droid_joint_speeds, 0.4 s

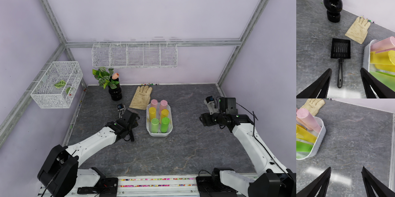R joints -1 66 54 -42 -8 -13, 306 -284 185, 59 14 -80, 26 -97 1, 64. L joints -36 76 46 -21 -25 -46, 319 164 133, 70 2 -71, 24 -95 21, 67. Camera -124 51 872, 64 -1 -77, -1 -100 0

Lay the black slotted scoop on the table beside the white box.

[0.00, 0.00, 0.00, 0.00, 0.00, 0.00, 0.29, 0.00, 0.00, 0.00, 0.00, 0.00, 0.00, 0.25]
